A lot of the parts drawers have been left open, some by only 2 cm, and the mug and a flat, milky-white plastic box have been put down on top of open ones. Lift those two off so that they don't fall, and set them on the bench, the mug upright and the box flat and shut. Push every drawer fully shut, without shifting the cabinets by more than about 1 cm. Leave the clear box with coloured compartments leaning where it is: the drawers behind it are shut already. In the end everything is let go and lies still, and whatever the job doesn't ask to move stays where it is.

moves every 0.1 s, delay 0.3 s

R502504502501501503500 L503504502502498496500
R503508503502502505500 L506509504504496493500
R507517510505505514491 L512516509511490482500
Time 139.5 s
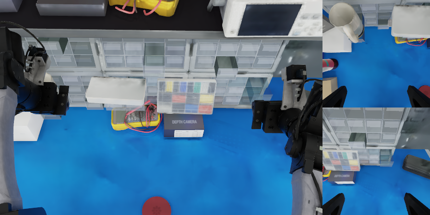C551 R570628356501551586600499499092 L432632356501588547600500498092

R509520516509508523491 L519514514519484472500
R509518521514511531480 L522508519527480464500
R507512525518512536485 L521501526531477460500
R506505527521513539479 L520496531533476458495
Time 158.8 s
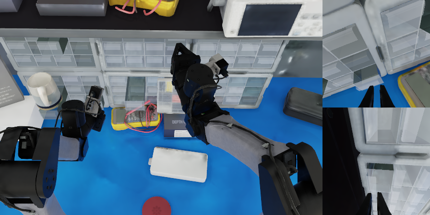C551 R515621402486488598497599512010 L446685398510538592589537475011

R499492504 L492505505502499506500
R499496510501500500500 L496502508502499503500
R499497513 L497498510502498501500
R498497512 L497496507502498501500
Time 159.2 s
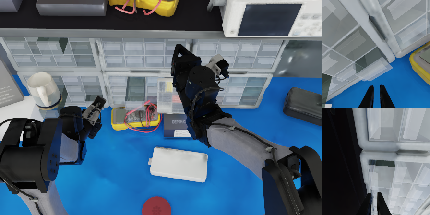C551 R514620400483487598498599513010 L441692398506541591581551472011

R497499511 L497498502
R498501509 L497501499
R498500509 L497501499
R498500508 L497501499
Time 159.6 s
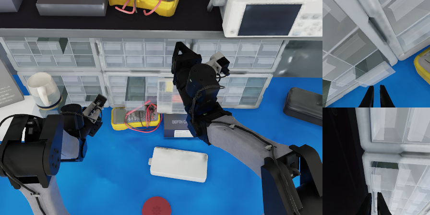C551 R515619401483486598497599514010 L441691401506539592581552472011

R497500508 L497501499
R498501513500501500500 L497502508501498500500
R499501517 L498502516
R500500520500502500500 L499501524502499499500
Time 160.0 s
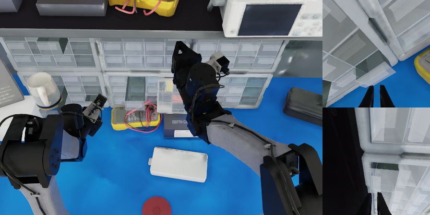C551 R514619402484486598497599514010 L441691401506539592580553473011

R501499520 L499499526503499499500
R500499516501502500500 L500499522
R500499513 L500499516
R500499508 L500499509
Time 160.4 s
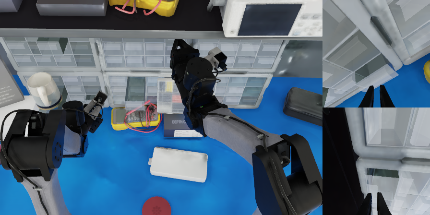C551 R514619408485486598498599513010 L440692408505538592580553474011

R500499504 L501499504
R500499502 L501500503
L501500503
R500499502 L501500503
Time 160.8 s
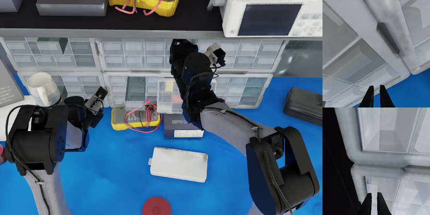C551 R514619411486486598498599514010 L440692411505537593580554474011

R500499502 L501500503
R500499502 L501500503
R500499502 L501500503
R500499499500501500507 L501500498501499499513
R500500496500501500507 L501500494501499499513
R499502492500501500512 L500493487501497498509
R498505489499500499508 L500487481502495497500
R493512483498500496500 L503473464502491492507
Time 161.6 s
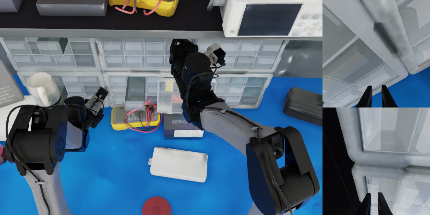C551 R514619411486485598498599515016 L441693411506538592580553473023

R490518477496500494500 L507455452504487487506
R482524468496499489500 L508441442505481480512
R479521462497499486500 L507443436503476475509
R479523459497499481495 L496454431499472471513
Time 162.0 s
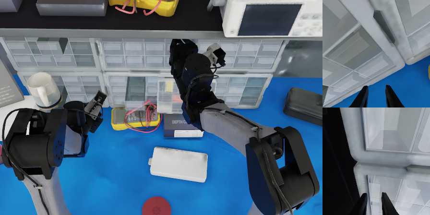C551 R512622410484487598500599514024 L440688402500536593583551480030

R479526459497499478495 L486467428495469468509
R479532460496499474494 L471482435491471470512
R479537461495499471500 L462495443488473473508
R480542463494500469495 L453507461486477477506
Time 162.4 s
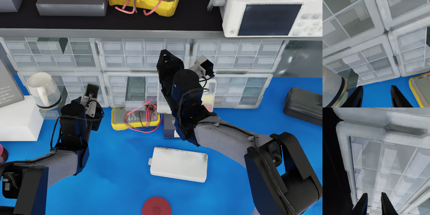C551 R502630399476493597516598511020 L443659385488522597595530504047

R482546465493500468500 L447505475488480480500
R483549467493500468495 L450507487491485484500
R485552469493500468500 L462507496494492486500
R488554473493501471500 L480509501495500489500
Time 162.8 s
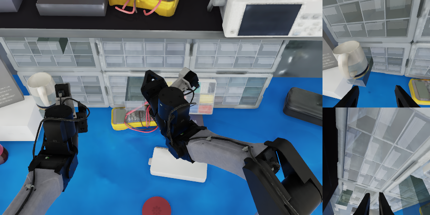C551 R492639389470502595541591511014 L428652373469530590595509529056

R490557477493502474500 L492509504496503492500
R494558483493503477500 L503505502498505494500
R498556485493503480500 L507502501499505495500
R502547489495504485500 L507500499499504496500
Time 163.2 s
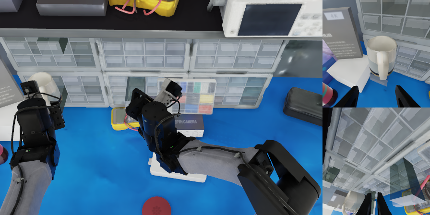C551 R483648381467511594560579512011 L415653373462536585592503539056

R505540491496504489500 L506500499499503496500
R507531493497504493500 L504503503498502496500
R508523494498504495500 L501507507496502496500
R508516494499503497500 L499509508495501496500
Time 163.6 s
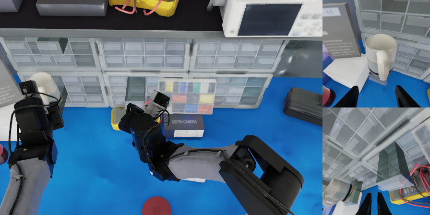C551 R480660379469519593570571509011 L415653373465537586593501537056

R508514494499503497500 L499509507495500496500
R508514493499503496500 L502505503497501497500
R508515493498503496500 L503503500498501497500
R509516493498503496500 L503502498499501497500
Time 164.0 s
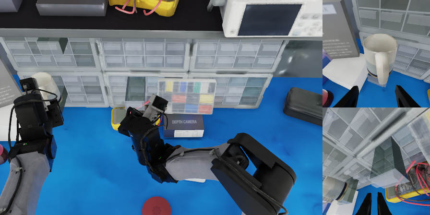C551 R480662379469519593571570509011 L414655376466540585593501537056

R509516493498503496500 L503502498499500497500
R507513494498503496500 L503502498499500497500
R504506497499502498500 L503502498499500497500
R502503499 L502502498
